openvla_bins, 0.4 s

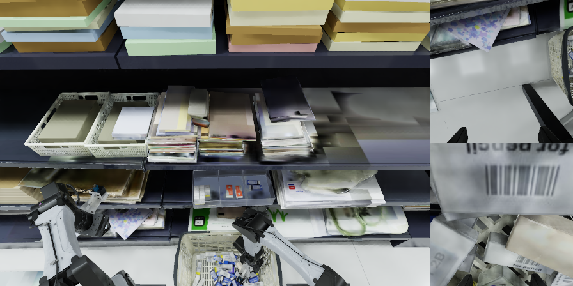R 185 625 1161, 7 60 79, -79 -45 42, 50. L -392 281 756, 5 48 88, 98 13 -13, 62. Camera 882, 0 -65 -76

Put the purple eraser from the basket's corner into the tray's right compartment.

128 127 127 127 129 129 39 128 128 128 128 128 128 166
